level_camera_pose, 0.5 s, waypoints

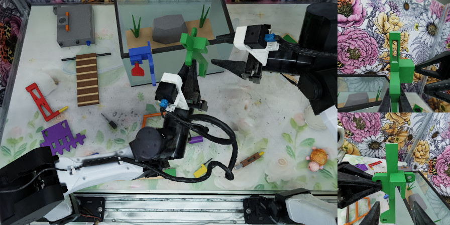R 99 475 309, -92 24 30, 22 -31 92, 46. L 38 501 289, 22 -32 92, 92 -24 -31, 12. Camera 844, -1 94 34, 100 2 0
R525619327408524530522469592046 L509625322522468592592476469012

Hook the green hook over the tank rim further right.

R525617327408523531522467592046 L509625322522467592592476469000
